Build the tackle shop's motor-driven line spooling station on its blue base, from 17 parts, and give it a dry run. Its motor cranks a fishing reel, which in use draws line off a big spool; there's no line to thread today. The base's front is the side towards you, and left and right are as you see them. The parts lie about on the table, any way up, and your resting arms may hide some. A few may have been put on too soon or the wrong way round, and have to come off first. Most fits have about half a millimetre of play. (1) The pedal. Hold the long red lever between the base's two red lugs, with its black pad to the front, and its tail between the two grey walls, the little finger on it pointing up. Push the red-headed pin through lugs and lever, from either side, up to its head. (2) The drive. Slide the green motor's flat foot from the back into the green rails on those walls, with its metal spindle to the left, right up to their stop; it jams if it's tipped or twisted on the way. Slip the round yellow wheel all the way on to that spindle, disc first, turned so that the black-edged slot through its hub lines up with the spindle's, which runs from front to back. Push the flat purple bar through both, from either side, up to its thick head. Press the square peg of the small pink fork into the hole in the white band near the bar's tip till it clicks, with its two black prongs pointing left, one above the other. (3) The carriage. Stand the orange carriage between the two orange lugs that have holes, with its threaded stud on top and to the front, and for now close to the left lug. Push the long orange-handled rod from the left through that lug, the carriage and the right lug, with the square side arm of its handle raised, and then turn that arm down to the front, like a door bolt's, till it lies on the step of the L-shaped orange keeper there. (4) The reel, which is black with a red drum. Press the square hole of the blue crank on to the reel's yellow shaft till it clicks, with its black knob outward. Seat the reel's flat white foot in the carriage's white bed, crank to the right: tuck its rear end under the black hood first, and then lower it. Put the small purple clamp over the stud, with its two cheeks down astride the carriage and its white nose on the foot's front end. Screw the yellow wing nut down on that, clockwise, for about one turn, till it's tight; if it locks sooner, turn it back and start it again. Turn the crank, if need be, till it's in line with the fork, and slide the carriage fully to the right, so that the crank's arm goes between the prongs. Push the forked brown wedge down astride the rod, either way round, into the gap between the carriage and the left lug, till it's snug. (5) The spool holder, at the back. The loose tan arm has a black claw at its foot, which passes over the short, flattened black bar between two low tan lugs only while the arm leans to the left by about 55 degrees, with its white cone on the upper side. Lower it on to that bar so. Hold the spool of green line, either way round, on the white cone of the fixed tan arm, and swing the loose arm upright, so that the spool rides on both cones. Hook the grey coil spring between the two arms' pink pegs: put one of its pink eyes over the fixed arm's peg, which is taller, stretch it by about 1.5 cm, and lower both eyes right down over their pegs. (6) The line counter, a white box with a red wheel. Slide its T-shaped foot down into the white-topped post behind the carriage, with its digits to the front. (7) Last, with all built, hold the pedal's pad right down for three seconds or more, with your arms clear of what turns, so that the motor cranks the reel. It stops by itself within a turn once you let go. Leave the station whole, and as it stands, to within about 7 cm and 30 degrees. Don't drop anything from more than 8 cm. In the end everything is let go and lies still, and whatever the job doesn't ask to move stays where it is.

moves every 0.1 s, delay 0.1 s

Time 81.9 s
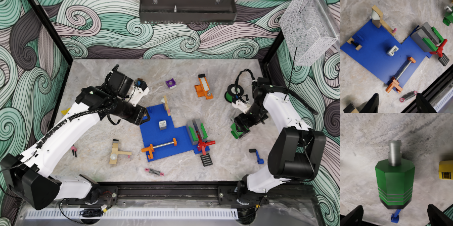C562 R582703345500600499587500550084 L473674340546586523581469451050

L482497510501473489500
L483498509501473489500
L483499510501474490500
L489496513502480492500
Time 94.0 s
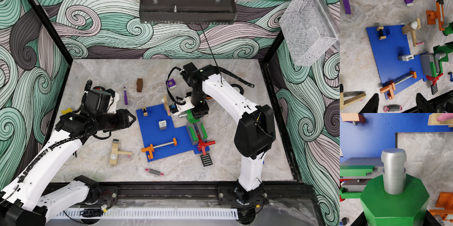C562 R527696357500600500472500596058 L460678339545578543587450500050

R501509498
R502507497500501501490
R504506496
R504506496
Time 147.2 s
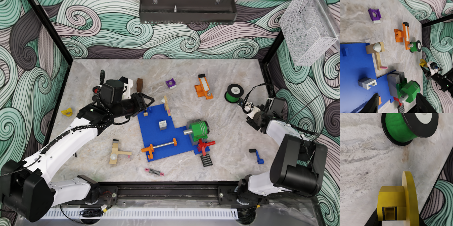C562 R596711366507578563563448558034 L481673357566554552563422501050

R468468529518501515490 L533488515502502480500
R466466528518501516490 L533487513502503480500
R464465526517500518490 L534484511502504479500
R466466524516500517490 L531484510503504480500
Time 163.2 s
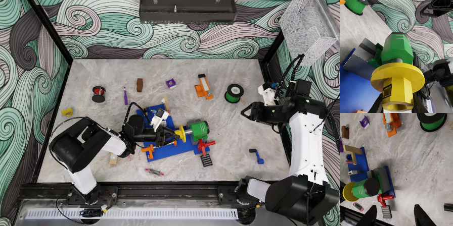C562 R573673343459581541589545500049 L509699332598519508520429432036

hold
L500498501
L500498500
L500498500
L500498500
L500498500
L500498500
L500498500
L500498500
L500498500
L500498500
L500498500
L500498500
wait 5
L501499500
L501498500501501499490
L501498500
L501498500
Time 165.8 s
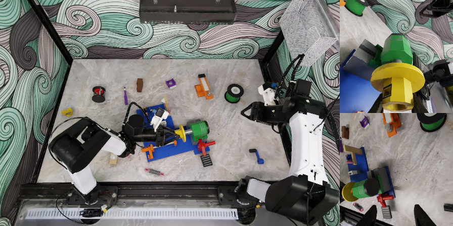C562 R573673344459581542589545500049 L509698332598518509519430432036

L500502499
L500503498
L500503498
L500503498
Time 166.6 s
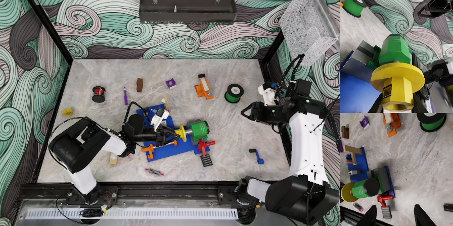C562 R573673344459581542589545500049 L509698332598518508518430431036

L499503500
L499503500
L500502500
L500502499
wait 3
L499502500499499501490
L499502500499498501490
L499502500
L499502501
L498502501
L498501501
hold
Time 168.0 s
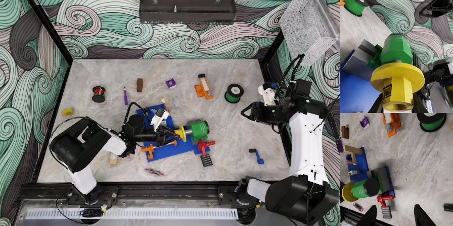C562 R573673344459581542589545500049 L509699332598518509519430432036

hold
hold
hold
hold
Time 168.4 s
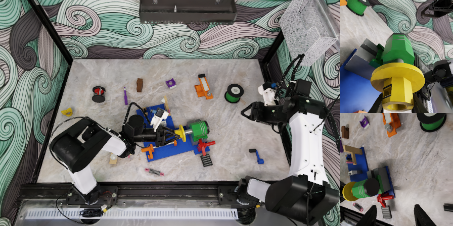C562 R573673344459581542589545500049 L509699332598519510520429432036

L500498500
L500498500
L500497500
L500498500
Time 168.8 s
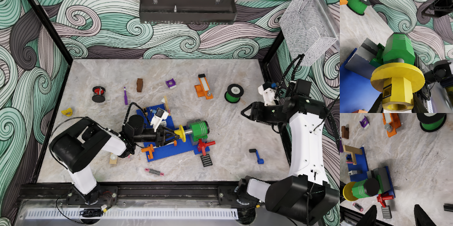C562 R573673344459581542589545500049 L509699332598519510521429433036

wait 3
L501500500500501500490
L502500500
L503500500
L504500500
L505499500
L506499501
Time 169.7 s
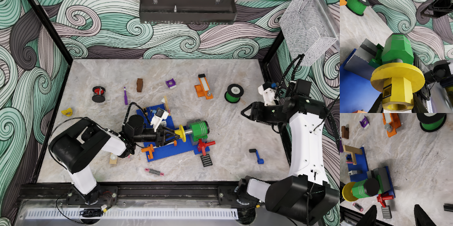C562 R573673344459581542589545500049 L509699332598519509520429432036

L507499503501501499490
L508498505
L510497507
L512498507
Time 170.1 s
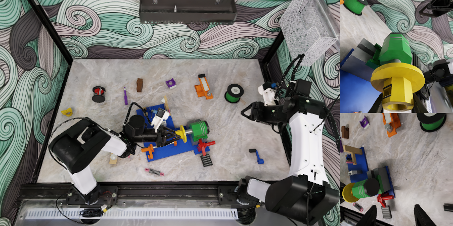C562 R573673344459581542589545500049 L510699332598519509519429432036

L513499507501499499490
L516499508
L500500500500500500490
L500500500
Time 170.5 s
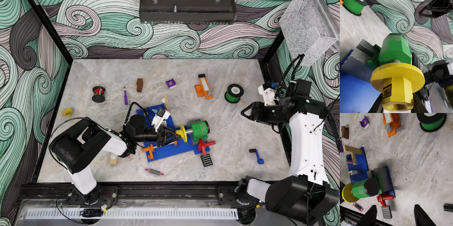C562 R573673344459581542589545500049 L510698332598518508519429432036

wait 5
L498499501
L496499501
L494499500
L493500498
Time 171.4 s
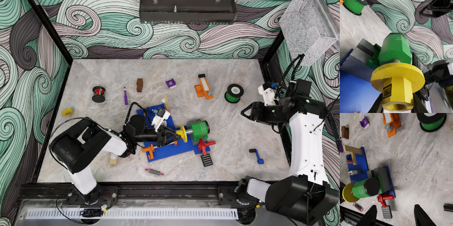C562 R573673344459581542589545500049 L510698332598518508519429432036

L494501499
L495500499
L497499499
L497500499
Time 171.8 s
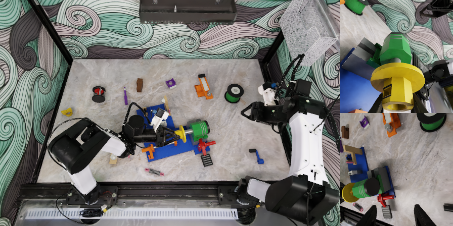C562 R573673344459581542589545500049 L509698332598519509520429433036

L497500499
L497500499
L498500499
hold
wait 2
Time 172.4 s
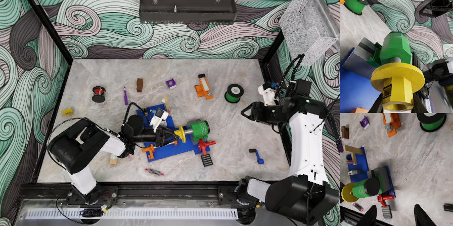C562 R573673344459581542589545500049 L508698331598519508519429432036

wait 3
L500500503500498500490
L501501506
L501501506501498500490
L503501505
L505501504
L505501504
L505501504
L504501504
L504501504
L504501504
L505501504
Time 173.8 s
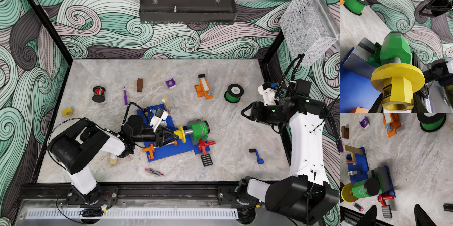C562 R573673344459581542589545500049 L508698332598519508519429432036

L504501505
L503501504
L502500503
L502500501
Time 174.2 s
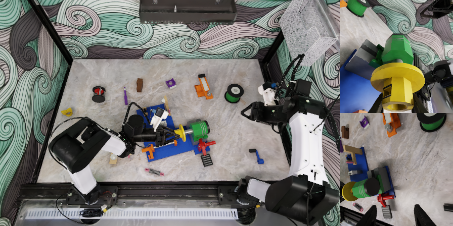C562 R573673344459581542589545500049 L509699333598519510521430432036

hold
hold
hold
hold
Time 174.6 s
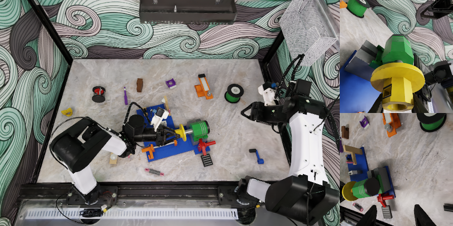C562 R573673344459581542589545500049 L509699333598518510520430431036

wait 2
L502500500499501500490
L503500500
L503500500
L503501499
L504501500
L506501500
L508500501499500500490
L511499502
L500500500
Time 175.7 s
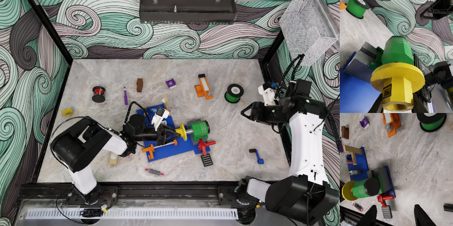C562 R573673344459581542589545500049 L510698333598518510520430431036

L500500500
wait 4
L497500500
L495500500500499500490
L493501500
L492501498
L492501497
L493500498
L494500497
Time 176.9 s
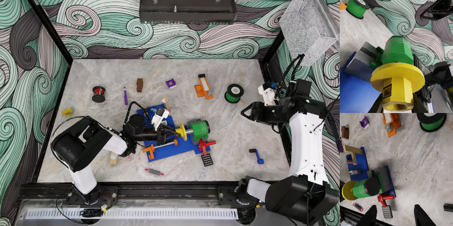C562 R573673344459581542589545500049 L510698334598517510520430431036

L494500497
L494500497
L494500497
L495499498
L498497499
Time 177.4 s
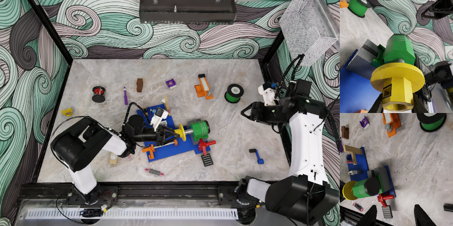C562 R573673344459581542589545500049 L508700333598518511521429432036

L499496499
L500497498
L500498498
hold
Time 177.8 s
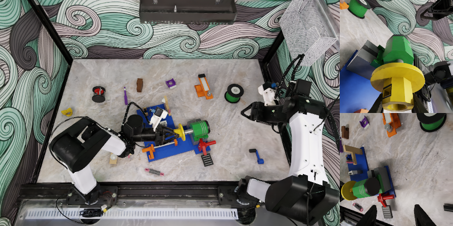C562 R573673344459581542589545500049 L508698333598518511520430432036

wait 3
L502502498
L503504497499500501490
L505503497
L506503499
L505503500
L505503501
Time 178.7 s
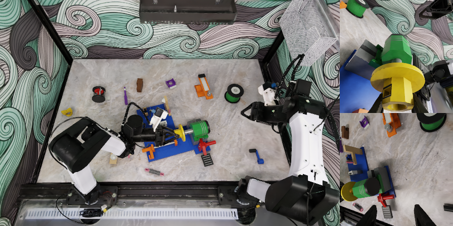C562 R573673344459581542589545500049 L508698332598517510519430431036

L504503502
L504503502
L504503502
L504503502
L503503503
L502502503
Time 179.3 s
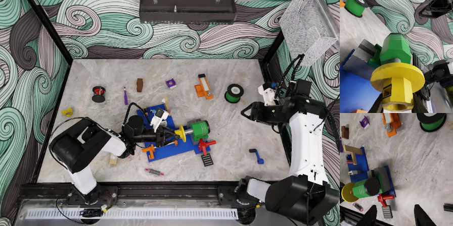C562 R573673344459581542589545500049 L509698332598518510519430431036

L501502503
L501503502
L501503501
L500503500
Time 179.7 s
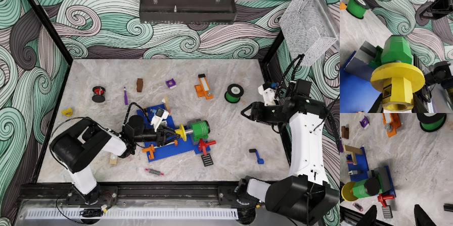C562 R573673344459581542589545500049 L509699333598518511520430431036

hold
hold
L500502499498501501490
L500503500498502501490
L500503500
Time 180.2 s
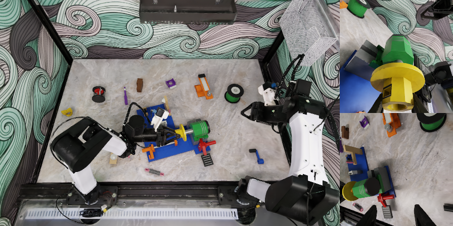C562 R573673344459581542589545500049 L509699333598518511521430432036

L500501499
L500500496
L501499495
L501499496
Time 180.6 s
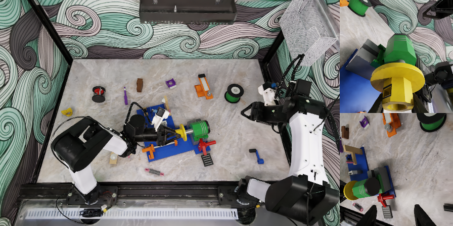C562 R573673344459581542589545500049 L510700333598519510521429433036

L500498497
L500498498
L500498498
L500498498
L500498499
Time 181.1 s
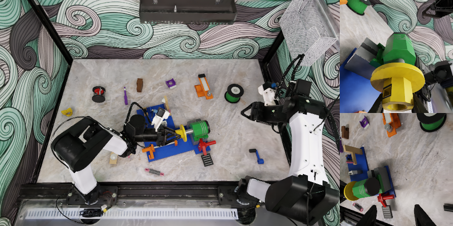C562 R573673344459581542589545500049 L510700333598519509521429433036

L500498499
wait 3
L500497500502499499490
L500496500503498499490
L500496501503498499490
L499496501503498499490
L498497502
L498498503502498499490
L498498503
L498499502
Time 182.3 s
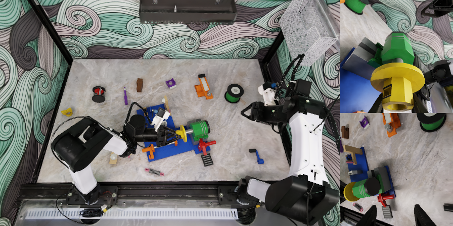C562 R573673344459581542589545500049 L510699332598519508520429433036

L498499502
L498499501
L499500501
L499499502
L499500503
L501500501
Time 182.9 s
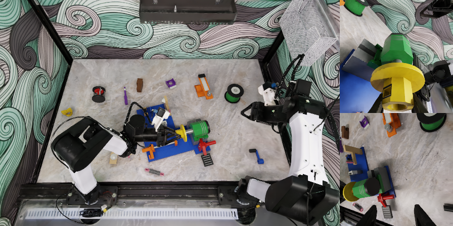C562 R573673344459581542589545500049 L510699333598518509519429432036

L503500500
L503501501
L503501502
L505499503
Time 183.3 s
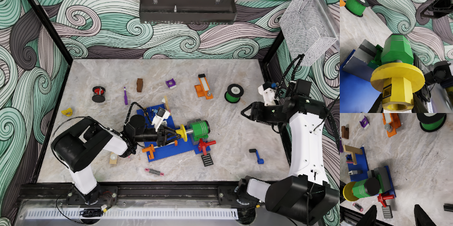C562 R573673344459581542589545500049 L510699333598518510520429432036

L506498504
L509498505501499499490
L510498506
L511499506
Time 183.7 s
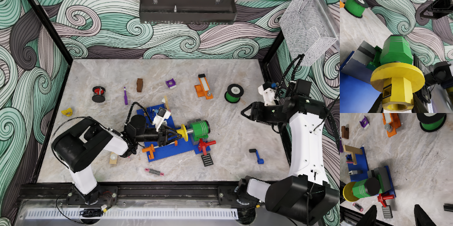C562 R573673344459581542589545500049 L511699333598518510520430431036

L512498506
L513498506
L511498506
L511498506
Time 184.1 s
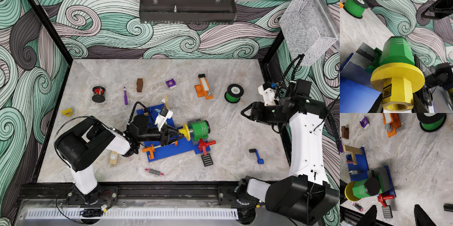C562 R573673344459581542589545500049 L514699334598518510520430431036

L511498506
L511498506
L512498505
L512498505
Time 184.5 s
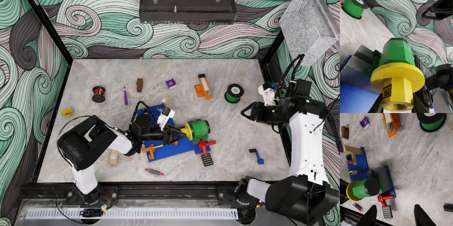C562 R573673344459581542589545500049 L516699334598518510520430431036

L511497505
L509497505
L508497504
L507497504
